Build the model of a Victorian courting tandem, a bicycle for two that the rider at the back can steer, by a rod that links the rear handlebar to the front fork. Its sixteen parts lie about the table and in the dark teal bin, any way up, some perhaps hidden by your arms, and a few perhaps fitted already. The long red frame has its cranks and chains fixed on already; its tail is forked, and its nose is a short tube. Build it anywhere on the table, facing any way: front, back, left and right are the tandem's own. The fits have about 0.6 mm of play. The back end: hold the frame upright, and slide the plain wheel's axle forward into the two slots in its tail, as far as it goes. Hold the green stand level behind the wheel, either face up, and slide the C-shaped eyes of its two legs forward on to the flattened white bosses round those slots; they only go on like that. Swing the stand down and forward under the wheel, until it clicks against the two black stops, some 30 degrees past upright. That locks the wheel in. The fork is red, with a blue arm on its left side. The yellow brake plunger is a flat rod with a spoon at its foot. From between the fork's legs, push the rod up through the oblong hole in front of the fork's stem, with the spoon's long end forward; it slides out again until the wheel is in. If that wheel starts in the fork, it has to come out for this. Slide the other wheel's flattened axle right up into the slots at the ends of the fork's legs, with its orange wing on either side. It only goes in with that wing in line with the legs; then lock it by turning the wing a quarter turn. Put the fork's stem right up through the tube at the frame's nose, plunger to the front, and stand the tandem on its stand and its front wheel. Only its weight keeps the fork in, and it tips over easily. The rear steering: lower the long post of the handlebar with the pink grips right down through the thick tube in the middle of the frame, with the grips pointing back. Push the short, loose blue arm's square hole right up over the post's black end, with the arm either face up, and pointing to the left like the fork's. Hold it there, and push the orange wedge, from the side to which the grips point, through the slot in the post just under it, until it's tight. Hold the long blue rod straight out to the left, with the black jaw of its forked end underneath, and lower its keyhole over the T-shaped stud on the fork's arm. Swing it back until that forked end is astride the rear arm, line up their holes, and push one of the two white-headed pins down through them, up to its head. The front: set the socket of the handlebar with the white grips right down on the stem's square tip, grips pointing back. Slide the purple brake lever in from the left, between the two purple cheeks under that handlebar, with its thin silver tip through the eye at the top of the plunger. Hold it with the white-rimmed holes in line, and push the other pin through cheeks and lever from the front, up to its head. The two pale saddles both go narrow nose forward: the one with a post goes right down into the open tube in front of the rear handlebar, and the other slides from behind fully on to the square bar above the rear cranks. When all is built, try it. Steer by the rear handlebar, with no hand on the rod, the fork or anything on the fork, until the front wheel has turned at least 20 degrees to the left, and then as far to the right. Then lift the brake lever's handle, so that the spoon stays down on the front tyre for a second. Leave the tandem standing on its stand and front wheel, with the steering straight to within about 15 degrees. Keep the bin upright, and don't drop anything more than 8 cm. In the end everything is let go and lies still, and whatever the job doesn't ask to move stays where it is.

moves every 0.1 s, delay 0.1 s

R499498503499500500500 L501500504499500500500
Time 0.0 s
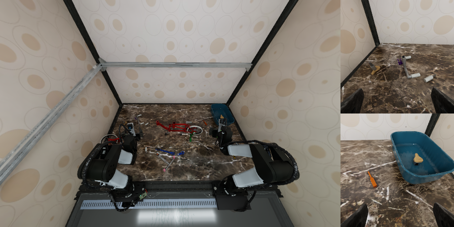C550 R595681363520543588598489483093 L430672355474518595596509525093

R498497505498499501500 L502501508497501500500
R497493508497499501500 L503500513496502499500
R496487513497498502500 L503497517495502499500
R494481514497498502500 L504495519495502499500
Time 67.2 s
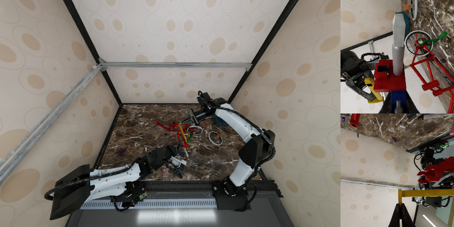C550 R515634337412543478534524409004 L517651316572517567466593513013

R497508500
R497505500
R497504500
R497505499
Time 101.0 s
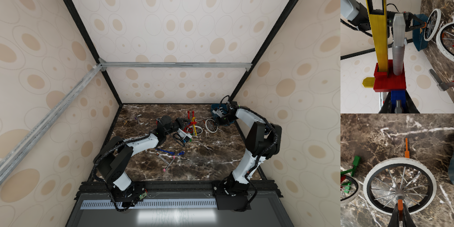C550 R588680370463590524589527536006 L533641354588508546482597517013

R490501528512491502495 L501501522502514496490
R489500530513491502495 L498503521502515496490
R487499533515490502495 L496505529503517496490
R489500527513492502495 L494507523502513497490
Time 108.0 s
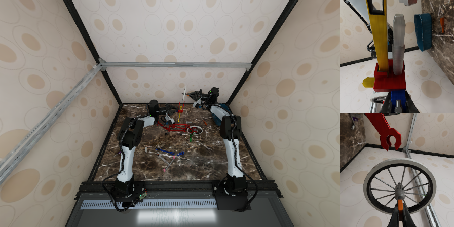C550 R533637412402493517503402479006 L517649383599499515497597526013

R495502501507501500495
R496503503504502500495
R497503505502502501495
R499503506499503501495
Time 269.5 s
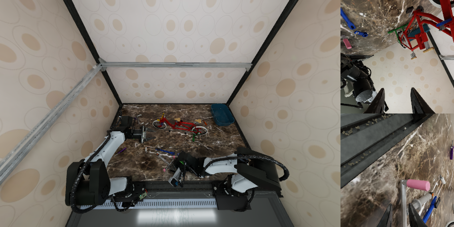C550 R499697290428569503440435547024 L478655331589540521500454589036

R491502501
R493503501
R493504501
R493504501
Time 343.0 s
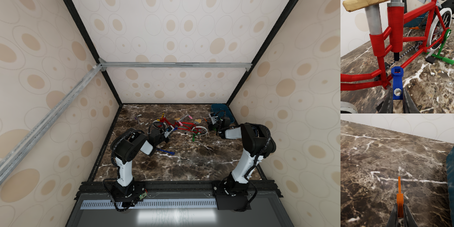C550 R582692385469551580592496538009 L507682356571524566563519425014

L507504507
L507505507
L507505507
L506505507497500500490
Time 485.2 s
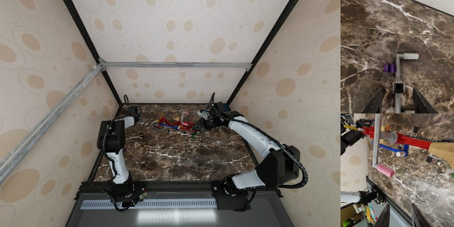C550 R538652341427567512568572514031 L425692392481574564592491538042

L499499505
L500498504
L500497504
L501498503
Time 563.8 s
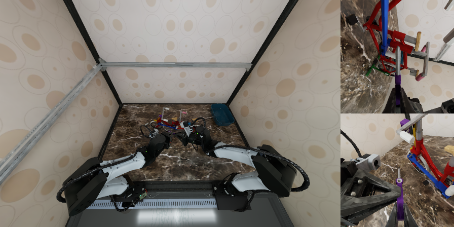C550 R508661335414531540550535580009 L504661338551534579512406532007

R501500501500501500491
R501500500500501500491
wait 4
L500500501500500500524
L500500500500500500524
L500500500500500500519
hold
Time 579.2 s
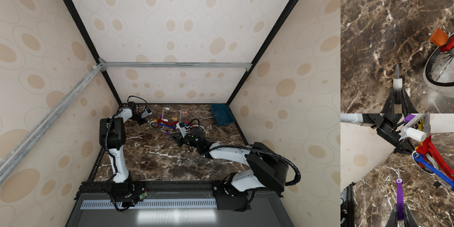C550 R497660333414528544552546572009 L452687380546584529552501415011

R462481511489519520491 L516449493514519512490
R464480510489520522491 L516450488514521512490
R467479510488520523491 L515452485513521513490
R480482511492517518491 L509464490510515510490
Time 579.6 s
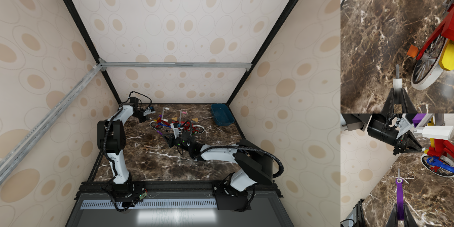C550 R484658332417520552552562559009 L459673378544584531533517407011

R483482511492517518491 L508465489509515510490
R484483510492517519491 L509464486509516510490
R486486509494514516491 L507469488508513508490
R485488505493514517491 L508463485510515508490
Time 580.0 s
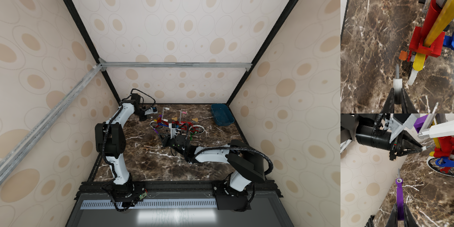C550 R479655331421512560548574547009 L462665374542586530517526405011

R487487507492516519491 L508461484511516509490
R486486508491518522491 L509460482511517510490
R488487506490518523491 L510460481511517510490
R493489508490519524491 L507464481510515509490
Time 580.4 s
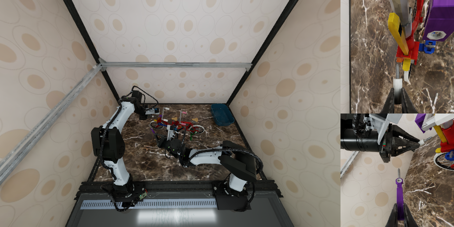C550 R474653331426506567541584537009 L466657370540586531502534406011

R497489510490520524491 L505469482509514509490
R500491511490520524491 L503474485507512508490
R503492511490520524491 L502476486507510507490
R506494511491520524491 L500482491505507504490
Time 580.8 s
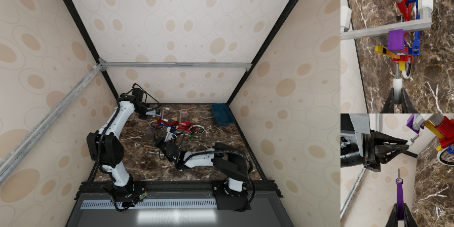C550 R472650332437499578526594523009 L468649365538587532486540409011

R508497510491521523491 L498487494504504503490
R509499509491520523491 L498490498503502502490
R510501508491520522491 L498491500503501501490
R511503507492519521491 L499491500
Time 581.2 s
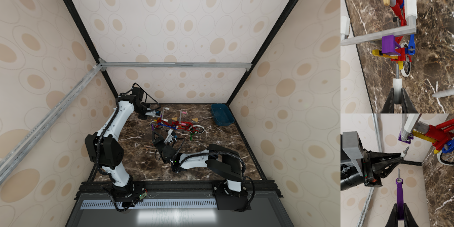C550 R474648334454492588504599511009 L468648363537587532481541411011

R511505506493518520491 L499490500
R510508504493516517491 L499491501
R509509503494514515491 L499492501
R508509502495512513491 L500496500
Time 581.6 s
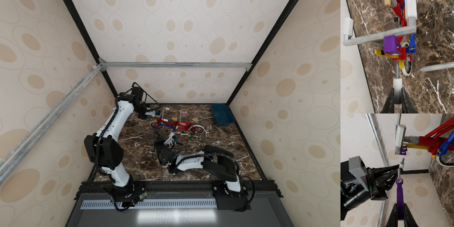C550 R476647335468490594487599506009 L468646364537587533481542412011

R506510501495511511491
R504512502496510508491
R503512504496508505491
R501512506497506502491
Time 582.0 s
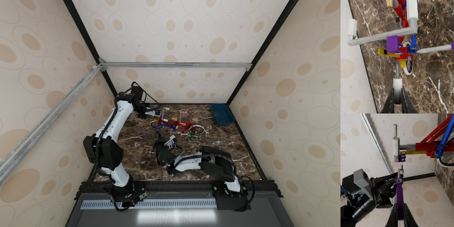C550 R479647335478490597474596504009 L468645364537586534480543412010

R500511508498504499491
R499511511498503497491
R498512511498502496491
R498513510498502495491
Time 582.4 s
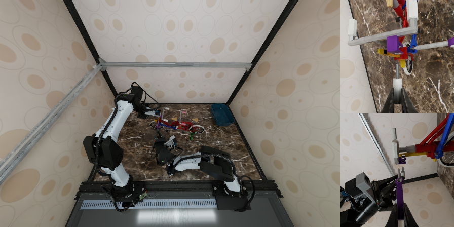C550 R479646336481489598469595504009 L468645364537586534480543412010

R496513507498502494491
R495514504498501494491
R494514504499501493491
R495515503498501493491
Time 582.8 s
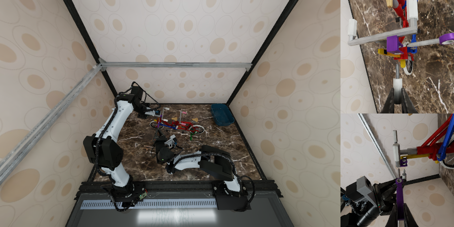C550 R480646337481489598468594504009 L468645364537586534480543412010

R495515503498501493491
R496512503499501494491
R498508502499501495491
R500504502500501497491
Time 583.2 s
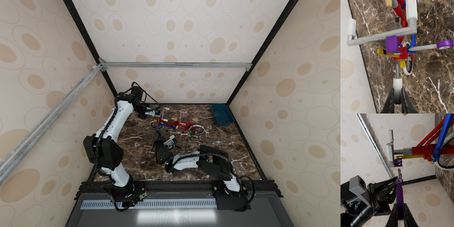C550 R478649338481491598472596503009 L468645363537586534480543412010

hold
hold
hold
hold
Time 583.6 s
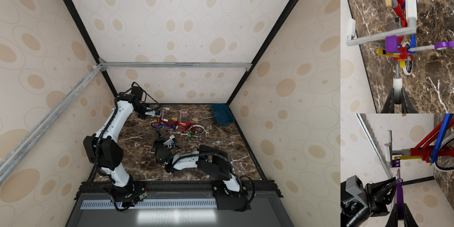C550 R479650338481492598474596503009 L468645363537586534480543412010

hold
hold
R500499502
R501499503
R501499505
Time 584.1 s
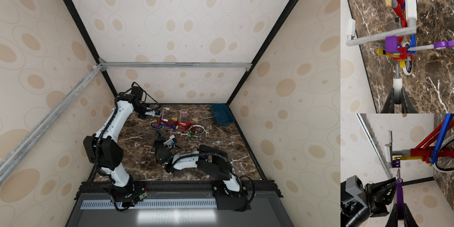C550 R479650338482492598474597504009 L468645363537586534480543412010

R501499505499500500491
R500499506
R499499506
R499499507
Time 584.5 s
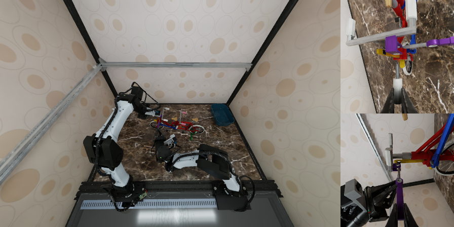C550 R480650340483492598475597504009 L468645363537586534480543412010

R498498507
R498499508
R498499508
R499500509
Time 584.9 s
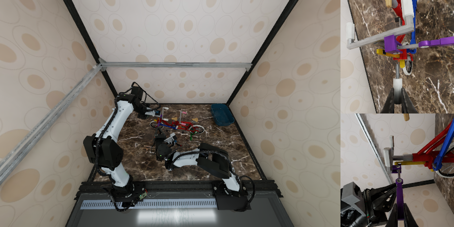C550 R480649342483492598475597504009 L468645363537586534481543412010

R498501508
R498501508
R499502508
R498502506
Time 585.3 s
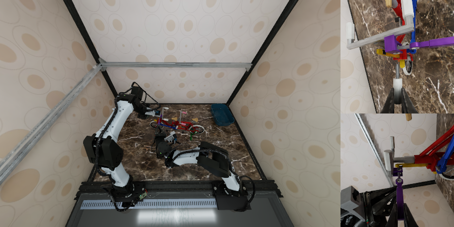C550 R480649345483492598475597504009 L468645363537586534481543412010

R498503503
R498503501
R498503500
R498502500
R498502500
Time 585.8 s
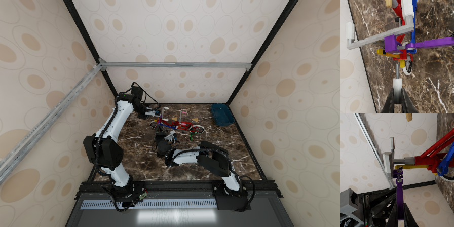C550 R480649346483492598475597504009 L468645363537586534481543412010

R498502500
R498501500
hold
hold
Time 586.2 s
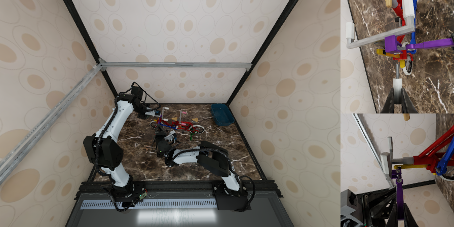C550 R480649346482493598474597503009 L468645363537586534481543412010

hold
hold
hold
hold
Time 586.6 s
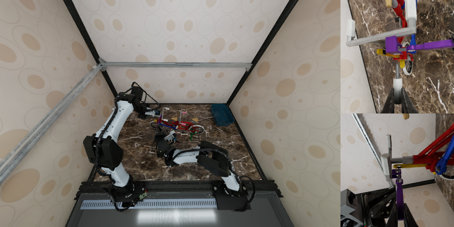C550 R479649346482493598474597502009 L468645363537586534481543412010

hold
R500500501
R501500503
R501500504
R501500505500500499491
R500499504
R499499502
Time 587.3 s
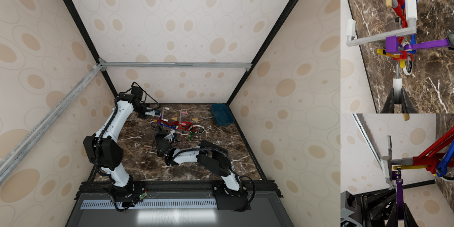C550 R480650347482493598474597502009 L468645363537586534481543412010

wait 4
R500499501
R501500502
R501500502
hold
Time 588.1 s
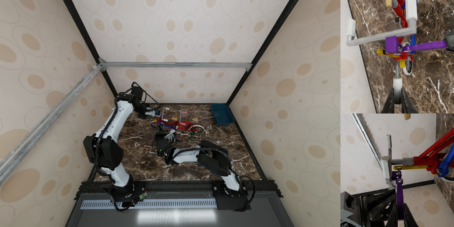C550 R480649348482493598475597502009 L468645363537586534481543412010

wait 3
R500500502
R500500504
R500500504
R500500503
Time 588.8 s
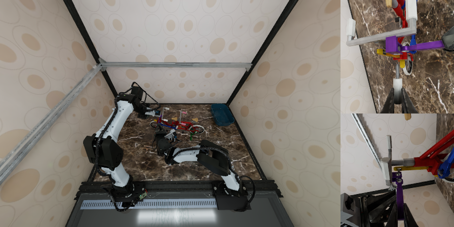C550 R480649349482493598475597502009 L468645363537586534481543412011

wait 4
R500500501
R501499502
R501499503
R501499504
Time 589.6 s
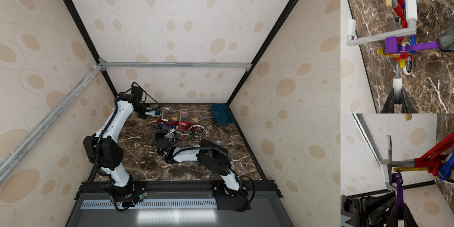C550 R480649350482493598475597502009 L468645363537586534481543412011

R501498504
R501498503
R501498503
R501497503
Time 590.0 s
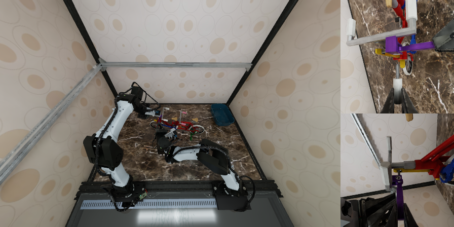C550 R480649351482493598476597502009 L468645363537586534481543412011

R501497503
R501498502
R501498501
R501498500
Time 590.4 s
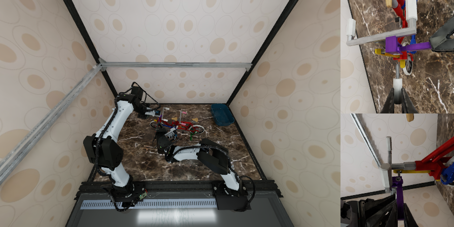C550 R480649352482493598476597502009 L468645363537586534481543412011

R501498500
R501498500
R501498500
R501498500
R501498500
R501498500
R501498500
R501498500
R501498500
R501497500
R501497500
R501497500
R501497500
R501497500
R501497500
R501497500
R501497500
R501497500
R501497500
R501497500
R501497500
R501497500
R500498499
R500498499
R500498500
R500498499
R500498499
R500498499
R500498500
R500498500
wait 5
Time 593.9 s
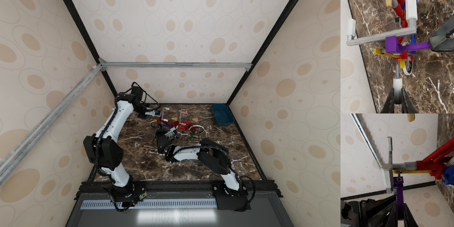C550 R480649352482493598475597502009 L468645363537586534480543412011

hold
L501500500
L503501500
L504501500
L505502500
L505502501
L504503501
L504503501499499501490
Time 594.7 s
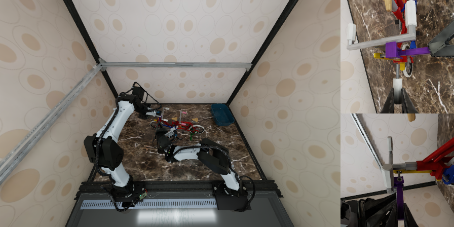C550 R480649352482493598475597502009 L470645363538586534480543412011

L504503501
L502503501
L500503502
L499503502
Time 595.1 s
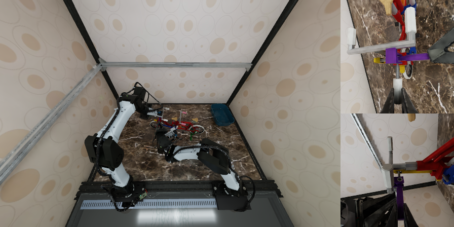C550 R480649352482493598475597502009 L472645363538586533480543412011

L499503502
L499503502
L499502502
L499502502
L500502502
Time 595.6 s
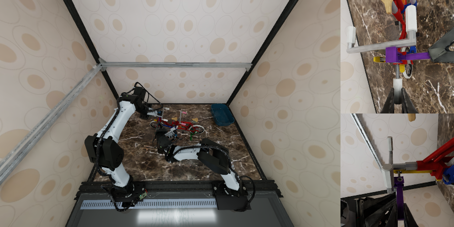C550 R480649352482493598475597502009 L471645363537587534480543412011

L500502502
L500501501
hold
hold
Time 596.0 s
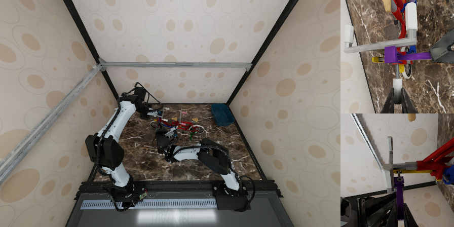C550 R480649352482493598475597502009 L471646363536587533480542411011

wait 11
L501500500
L502500500
L502500500
L502501499
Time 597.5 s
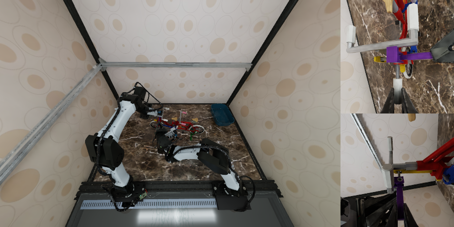C550 R480649352482493598475597502009 L471646363537587534480543412011

L501501499
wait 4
L502502500
L503503500
L503503500
L502503500
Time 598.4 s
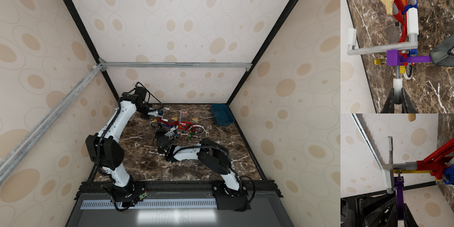C550 R480649352482493598475597502009 L472646363536587533480542412011

L501503500
L501503500
L501503500
L501503500
L501503500
L500503500
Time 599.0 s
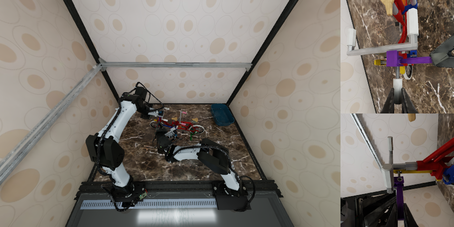C550 R480649352482493598475597502009 L473646363536587533480542412011

hold
hold
hold
hold
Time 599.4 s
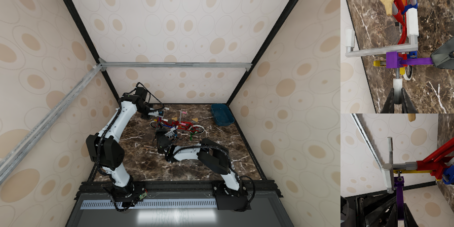C550 R480649352482493598475597502009 L473646363536587534480543412011

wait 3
L501501499
L502501499
L504501499
L505502499
L506502498
L507502498
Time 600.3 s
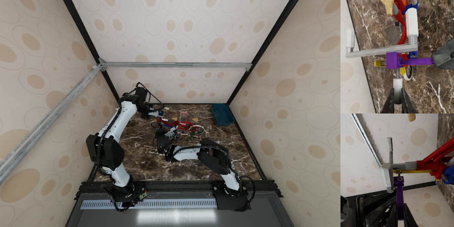C550 R480649352482493598475597502009 L473646364536587534481543412011

L508502498
L507502499
L505501499
L504501499
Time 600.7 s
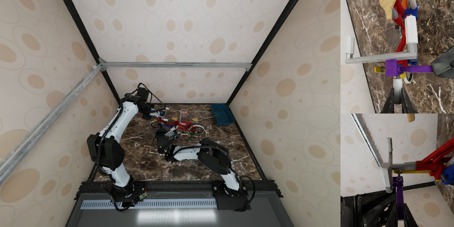C550 R480649352482493598476597502009 L475647363537586533480543412011

L504501499
L505502499
L503501499
L502501499
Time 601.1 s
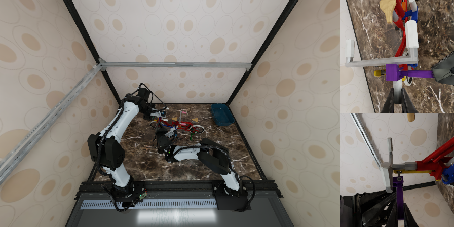C550 R480649352482493598475597502009 L476647363538586534480543412011

hold
hold
hold
hold
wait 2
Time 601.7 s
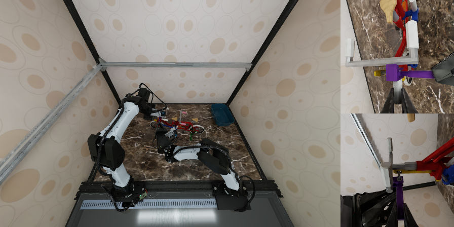C550 R480649352482493598475597502009 L476647363537587534481543412011

hold
hold
hold
hold
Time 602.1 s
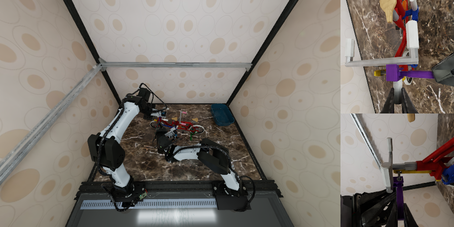C550 R480649352482493598475597502009 L476647363536587534481543412011

L501501499499500499524
L501501499499500499524
L501501499499500499519
L497500501
L496500502
